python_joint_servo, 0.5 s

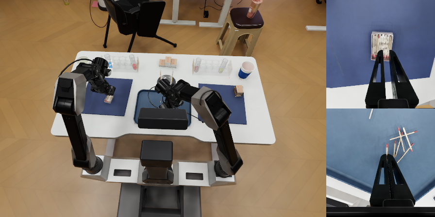R joints 47 124 -92 50 -3 17, 280 -48 40, 18 10 -98, 49 -87 0, 1. L joints -5 115 -83 48 -2 5, 352 286 58, 21 -5 -98, -18 -98 1, 8. Camera -177 -21 909, 47 1 -88, 2 -100 1
right.servo_j([0.818, 2.157, -1.610, 0.872, -0.060, 0.293])
right.gripper.move(0.001)
left.servo_j([-0.093, 2.011, -1.447, 0.835, -0.030, 0.079])
left.gripper.move(0.008)

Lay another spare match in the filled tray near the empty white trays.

right.servo_j([0.692, 1.969, -1.463, 0.882, -0.028, 0.124])
right.gripper.move(0.000)
left.servo_j([-0.344, 2.009, -1.473, 0.838, 0.045, -0.243])
left.gripper.move(0.015)
